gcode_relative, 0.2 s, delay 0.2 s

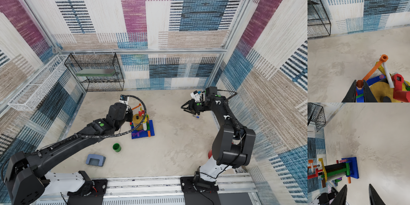R 394 -263 178, 38 67 -64, -6 -67 -74, 33. L 364 84 222, 84 -19 -51, -21 -98 1, 10. Camera -45 -60 794, 62 -1 -78, -3 -100 -1

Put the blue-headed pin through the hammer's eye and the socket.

T1 G91 G1 X2.4 Y-10.1 Z-6.0 A-1.2 B5.4 C-6.0 S33.8
T2 G91 G1 X0.0 Y0.0 Z0.0 A0.0 B0.0 C0.0 S0.0
